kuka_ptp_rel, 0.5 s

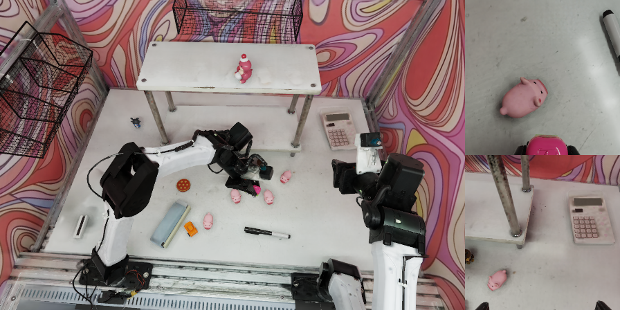R joints -12 42 51 -42 -17 -11, 257 -314 261, 86 12 -50, 13 -99 0, 63. L joints -44 120 90 -42 37 60, 262 -87 72, -23 -60 -77, -94 33 2, 23. Camera -122 -44 853, 54 4 -84, 6 -100 0

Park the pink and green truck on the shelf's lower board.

R: GRIP(63.9)
L: PTP_REL {A1 -0.31, A2 -7.91, A3 -10.71, A4 21.99, A5 -18.76, A6 -35.92}
L: GRIP(0.0)
